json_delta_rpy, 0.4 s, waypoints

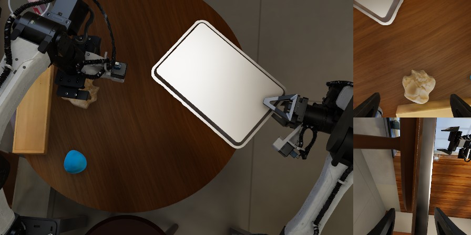R 364 -274 4, 22 97 -8, -3 9 100, 53. L 365 147 131, -4 -24 -97, -99 11 1, 93. Camera 103 -68 1091, 19 2 -98, 8 -100 0

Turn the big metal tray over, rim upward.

{"right": {"position": {"x": 4.0, "y": 1.0, "z": 6.1}, "rotation": {"roll": 1.3, "pitch": 1.8, "yaw": -0.6}, "grip": 0.00}, "left": {"position": {"x": 0.0, "y": 0.0, "z": -0.3}, "grip": 1.00}}
